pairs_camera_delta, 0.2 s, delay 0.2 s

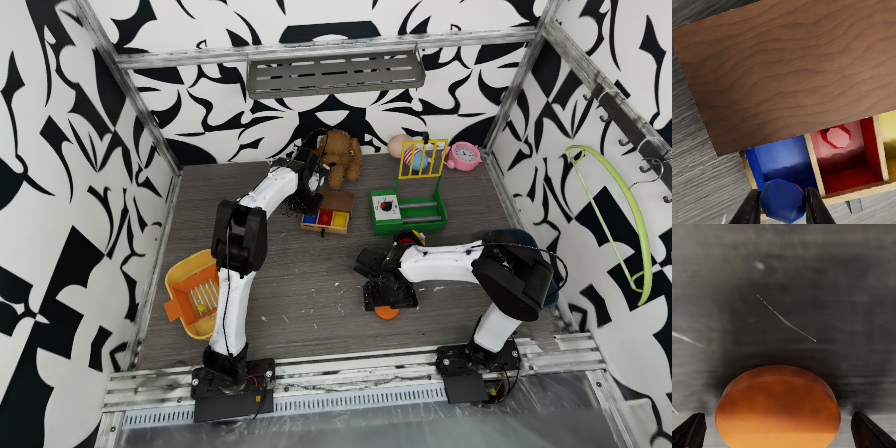R 140 223 956, 2 56 83, 100 -8 3, 85. L -83 -38 1078, 13 38 92, 91 33 -26, 25. Camera 940, -2 -56 -83

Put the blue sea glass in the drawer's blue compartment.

R: position x=+0 y=+0 z=+0 grip=+1 | L: position x=-2 y=+1 z=+9 rotation rx=+0.6 ry=-1.3 rz=-0.9 grip=+15
